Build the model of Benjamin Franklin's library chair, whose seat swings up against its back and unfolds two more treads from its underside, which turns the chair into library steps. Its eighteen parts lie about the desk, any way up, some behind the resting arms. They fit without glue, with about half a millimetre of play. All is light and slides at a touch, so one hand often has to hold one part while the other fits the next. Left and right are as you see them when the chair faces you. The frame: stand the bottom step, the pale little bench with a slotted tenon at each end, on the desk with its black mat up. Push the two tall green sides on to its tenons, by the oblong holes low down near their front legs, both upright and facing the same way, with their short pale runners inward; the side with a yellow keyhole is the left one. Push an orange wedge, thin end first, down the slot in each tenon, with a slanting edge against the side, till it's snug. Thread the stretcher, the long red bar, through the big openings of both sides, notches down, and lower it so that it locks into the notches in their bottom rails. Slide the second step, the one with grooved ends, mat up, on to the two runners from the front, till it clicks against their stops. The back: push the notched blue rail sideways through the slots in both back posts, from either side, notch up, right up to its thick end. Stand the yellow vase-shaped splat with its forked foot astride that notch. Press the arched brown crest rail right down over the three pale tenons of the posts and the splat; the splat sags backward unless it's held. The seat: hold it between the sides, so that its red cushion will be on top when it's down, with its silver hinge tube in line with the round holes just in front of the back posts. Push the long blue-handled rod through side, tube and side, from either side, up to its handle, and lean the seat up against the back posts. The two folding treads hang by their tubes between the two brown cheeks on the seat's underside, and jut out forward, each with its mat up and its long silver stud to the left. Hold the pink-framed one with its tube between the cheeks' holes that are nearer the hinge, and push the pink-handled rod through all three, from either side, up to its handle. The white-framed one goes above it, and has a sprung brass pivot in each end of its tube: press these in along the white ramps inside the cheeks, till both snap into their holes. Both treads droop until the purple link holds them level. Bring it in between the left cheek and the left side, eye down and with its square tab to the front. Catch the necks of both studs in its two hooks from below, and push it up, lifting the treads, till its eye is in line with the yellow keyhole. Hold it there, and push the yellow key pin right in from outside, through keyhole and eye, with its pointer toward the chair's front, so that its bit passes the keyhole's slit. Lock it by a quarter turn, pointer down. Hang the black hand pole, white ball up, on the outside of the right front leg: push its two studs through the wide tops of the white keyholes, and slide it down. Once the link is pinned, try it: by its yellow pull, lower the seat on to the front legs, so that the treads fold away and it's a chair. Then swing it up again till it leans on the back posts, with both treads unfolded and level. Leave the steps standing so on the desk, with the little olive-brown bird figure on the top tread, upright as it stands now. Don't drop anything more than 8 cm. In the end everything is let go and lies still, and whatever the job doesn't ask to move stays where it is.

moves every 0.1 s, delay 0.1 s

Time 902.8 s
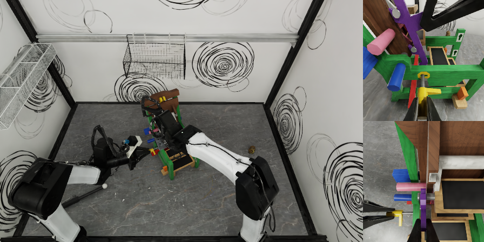C550 R484679377471575560589498545005 L470696371585526545547500412013

R500502500 L501501502
R500502500 L500501502
R499502500 L500501502
R499502499 L500501502
R499502500 L500501502
R500502500 L500501502
R500502500 L500501502
R500502500
R499502500
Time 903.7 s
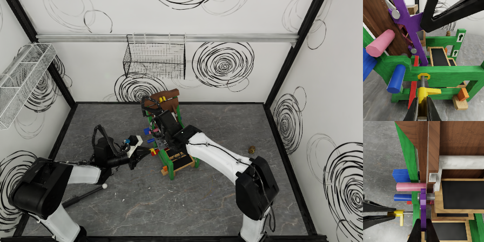C550 R483679377471575560589498545005 L471696372585527545547500412013

R499503500
R499503500
R500503500
R500502500
R500503500
R500503500
R500503500
R500503499
R499503499
R500502499
hold
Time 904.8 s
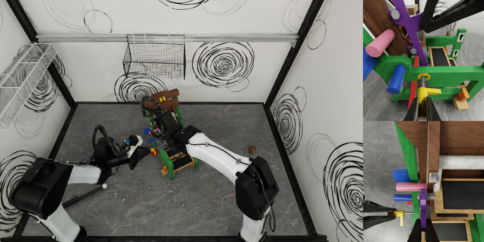C550 R483679377471575560589498546005 L471696372585527545547500412013

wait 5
L501500500
L502500501
L502500502
L502500502
L502500502
L502500502
